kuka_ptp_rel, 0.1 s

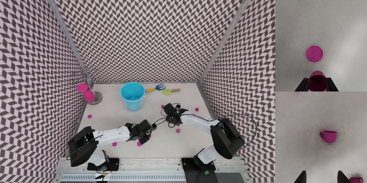R joints 32 90 51 -36 21 57, 290 -192 59, 38 -18 -91, -45 -89 -1, 44. L joints -60 84 45 -26 0 2, 163 24 69, 20 -37 -91, -88 -48 0, 25. Camera -102 65 887, 64 2 -77, 0 -100 -2

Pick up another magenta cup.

R: PTP_REL {A1 0.09, A2 -0.06, A3 -0.26, A4 0.31, A5 0.12, A6 -0.16}
R: GRIP(44.9)
L: GRIP(18.7)
